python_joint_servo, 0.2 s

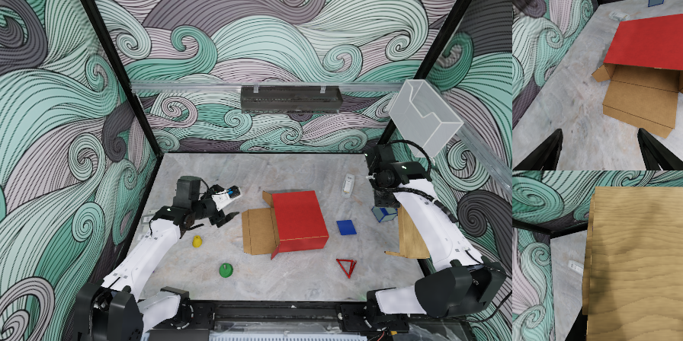R joints 7 82 84 -71 30 101, 310 -351 262, 38 -45 -80, -88 7 -46, 10. L joints -12 66 47 -23 27 47, 309 162 202, 56 -58 -59, -83 -46 -33, 81. Camera -122 68 884, 65 1 -76, 1 -100 0
right.servo_j([0.119, 1.428, 1.467, -1.237, 0.523, 1.766])
right.gripper.move(0.010)
left.servo_j([-0.208, 1.158, 0.826, -0.395, 0.464, 0.812])
left.gripper.move(0.081)

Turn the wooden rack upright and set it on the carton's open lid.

right.servo_j([0.163, 1.390, 1.598, -1.233, 0.239, 1.722])
right.gripper.move(0.000)
left.servo_j([-0.176, 1.139, 0.768, -0.224, 0.617, 0.994])
